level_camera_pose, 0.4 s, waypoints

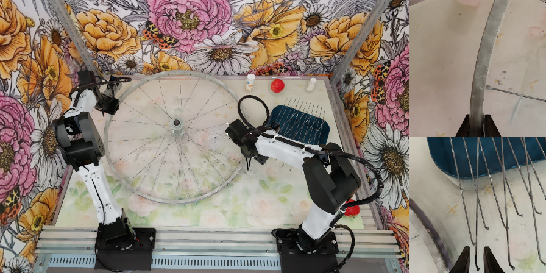R 213 852 440, 40 82 41, 72 -2 -69, 16. L -390 862 655, 14 87 47, 93 5 -37, 15. Camera 928, 0 86 51, 100 1 0
R553713360540582541572498431016 L402715414514587547593505463015

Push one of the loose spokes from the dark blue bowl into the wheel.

R553713360540582541572498431011 L402715414513587547593506463010
